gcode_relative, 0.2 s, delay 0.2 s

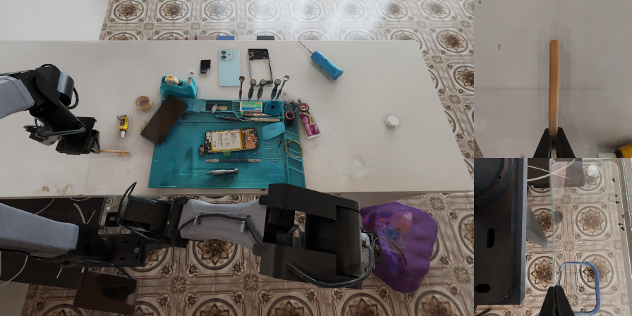R 66 202 -4, -1 56 -83, 100 -1 -2, 2. L 271 375 34, -10 4 -99, 99 -3 -10, 6. Camera 34 -26 607, 34 -2 -94, -1 -100 1

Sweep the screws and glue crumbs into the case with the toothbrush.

T1 G91 G1 X0.0 Y0.0 Z0.0 A0.0 B0.0 C0.0 S0.0
T2 G91 G1 X-19.2 Y0.1 Z-8.3 A0.0 B0.7 C-0.2 S0.0
